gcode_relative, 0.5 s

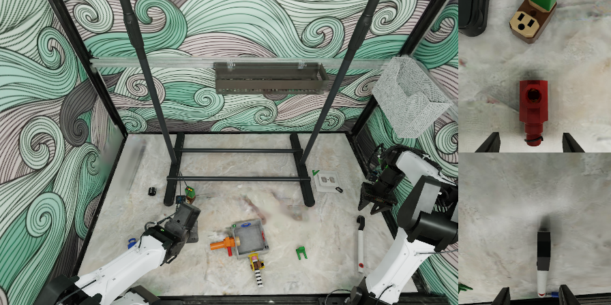R 298 -432 84, -27 15 -95, -36 -93 -4, 38. L 245 219 56, 51 3 -86, 6 -100 0, 51. Camera -52 74 844, 63 -1 -78, -1 -100 1

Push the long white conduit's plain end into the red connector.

T1 G91 G1 X-0.7 Y-0.4 Z-0.5 A0.0 B-0.2 C0.0 S36.8
T2 G91 G1 X-0.1 Y-0.3 Z0.1 A-0.1 B-0.1 C0.0 S51.9
